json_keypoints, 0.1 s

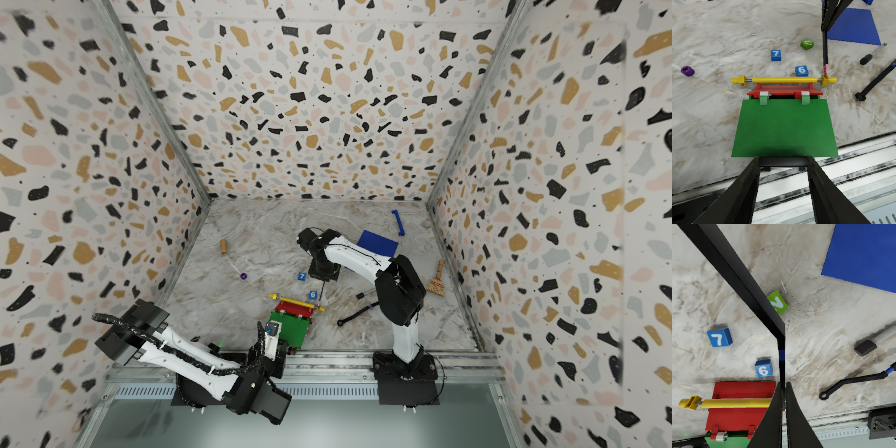R 264 -42 90, 7 -1 -100, -24 -97 -1, 4. L 49 94 90, 74 -19 -64, -24 -97 1, 47. Camera -133 -52 872, 64 -3 -76, 0 -100 4
{"right": {"points": [255.5, -40.9, 209.7, 266.8, -30.2, 90.2, 261.1, -53.3, 89.9]}, "left": {"points": [-40.0, 116.6, 167.2, 41.1, 61.1, 90.7, 57.2, 126.3, 89.9]}}

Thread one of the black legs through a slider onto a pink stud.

{"right": {"points": [255.2, -40.7, 207.8, 265.4, -32.0, 88.2, 260.7, -51.4, 88.0]}, "left": {"points": [-40.1, 116.3, 167.3, 46.3, 82.5, 90.4, 51.7, 104.6, 90.1]}}
